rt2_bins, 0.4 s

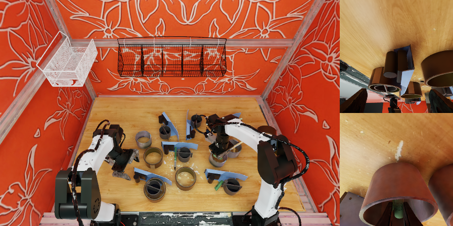R 290 -182 51, -13 -8 -99, 51 -86 1, 16. L 203 236 93, -13 -39 -91, 95 -31 0, 88. Camera -126 68 894, 64 0 -77, 0 -100 0

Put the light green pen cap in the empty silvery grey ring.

0 127 128 128 128 128 128 255 128 128 128 128 128 128 11
